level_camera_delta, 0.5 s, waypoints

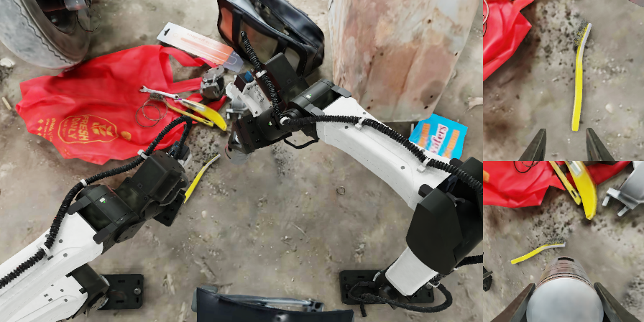R 35 724 271, -50 87 2, 77 43 48, 57. L -117 746 162, 18 91 36, 88 1 -48, 39. Camera 834, 4 96 29, 100 -4 0

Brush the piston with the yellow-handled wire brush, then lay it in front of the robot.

R506464502502496517459 L518518518508503494499
